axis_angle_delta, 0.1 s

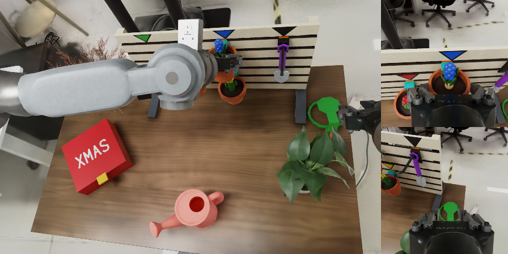R 455 -343 266, 64 12 -76, 18 -98 0, 39. L 597 -60 257, 64 -10 -76, -12 -99 3, 82. Camera 162 -186 857, 36 28 -89, 11 -96 -26

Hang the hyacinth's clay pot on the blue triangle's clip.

right position: 0.0 0.0 0.0; rotation: -0.67 0.50 -0.55 0.1; gripper: 4.0
left position: -0.3 0.0 -0.5; rotation: 0.06 -0.99 -0.10 5.1; gripper: 4.0
